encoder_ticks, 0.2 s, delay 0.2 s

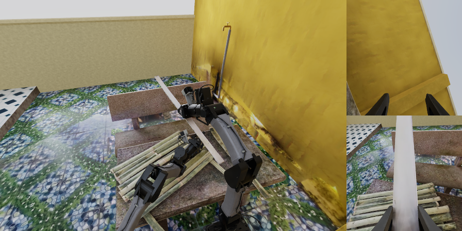R joints 7 94 118 -52 -12 2, 445 -172 417, 83 31 -47, 28 -95 -13, 33. L joints -50 147 105 69 14 -89, 392 -291 251, 34 -83 44, -31 34 89, 54. Camera -226 77 901, 78 -23 -59, -29 -96 0
2123,3116,3392,1452,1913,2066,33,1475,3717,3246,2836,2212,1034,54

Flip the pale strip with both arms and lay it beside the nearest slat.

2127,3093,3402,1477,1936,2075,0,1472,3791,3384,2985,2038,889,59
